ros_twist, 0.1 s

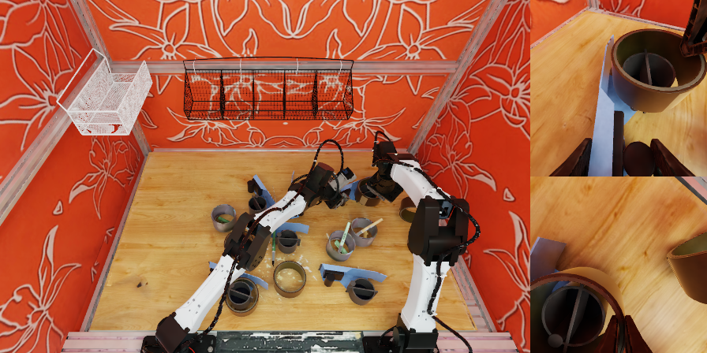R 465 -349 77, 22 -26 -94, -77 -64 0, 7. L 493 -218 52, 36 -77 -53, -90 -43 -1, 53. Camera -126 68 894, 64 0 -77, 0 -100 0

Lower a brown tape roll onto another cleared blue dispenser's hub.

right_twist: {linear: {x: -0.006, y: 0.000, z: -0.016}, angular: {x: 0.00, y: 0.00, z: 0.00}}
right_gripper: {position: 0.000}
left_twist: {linear: {x: 0.000, y: 0.000, z: 0.000}, angular: {x: 0.00, y: 0.00, z: 0.00}}
left_gripper: {position: 0.012}
